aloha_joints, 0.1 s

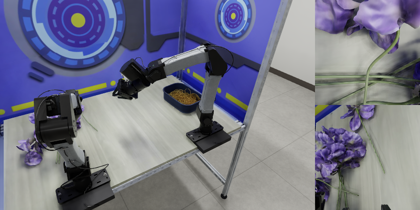R joints 67 86 69 -24 25 71, 233 54 229, 66 46 -59, -1 -79 -62, 29. L joints -15 70 40 -45 -32 -89, 243 337 97, 35 45 -82, 93 -26 25, 22. Camera -581 316 765, 70 -41 -58, -51 -86 0
[-0.257, 1.218, 0.701, -0.791, -0.551, -1.551, 0.24, 1.167, 1.505, 1.208, -0.419, 0.444, 1.231, 0.31]

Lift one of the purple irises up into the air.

[-0.262, 1.220, 0.699, -0.783, -0.571, -1.556, 0.23, 1.173, 1.512, 1.232, -0.427, 0.461, 1.241, 0.30]
